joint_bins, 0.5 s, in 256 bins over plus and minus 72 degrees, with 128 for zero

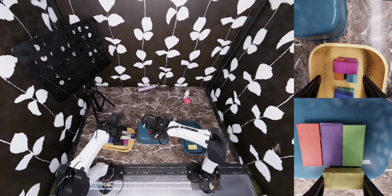R joints 59 102 80 -60 11 59, 206 -14 93, 22 2 -98, 0 -100 -2, 60. L joints -14 63 45 -58 14 82, 193 211 95, 15 -29 -94, -97 12 -19, 75. Camera -101 71 899, 62 -2 -78, -1 -100 2

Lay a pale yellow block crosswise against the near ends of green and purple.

126 129 128 128 127 126 135 126 147 128 132 125 125 205
